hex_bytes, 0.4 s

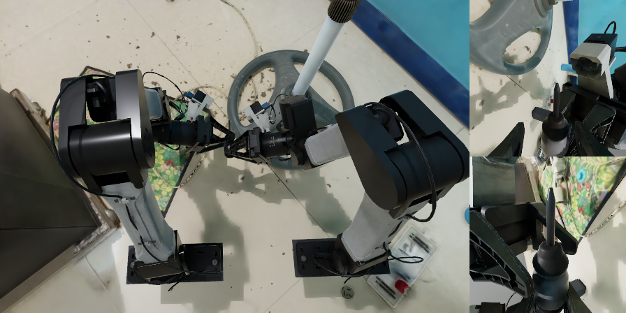R 4 664 195, -92 39 -3, 39 92 1, 26. L -9 667 226, 92 39 1, 39 -92 1, 53. Camera 859, 2 96 26, 100 -2 0

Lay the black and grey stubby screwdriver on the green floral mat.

800800800800800800DB68018058238008008006A4
